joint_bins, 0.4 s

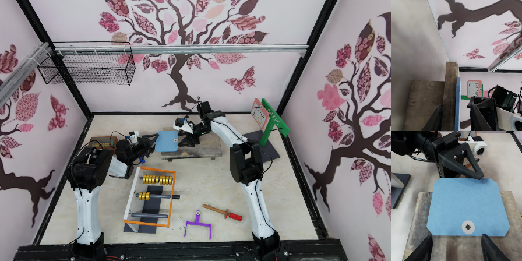R joints 21 139 124 -52 -50 -60, 464 6 121, -2 81 -59, 100 3 0, 60. L joints -9 128 54 70 35 -87, 498 129 89, 72 -69 -7, 4 -6 100, 34. Camera -124 -51 889, 64 -2 -77, -2 -100 0

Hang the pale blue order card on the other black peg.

128 128 128 128 128 128 164 128 129 129 129 129 128 0
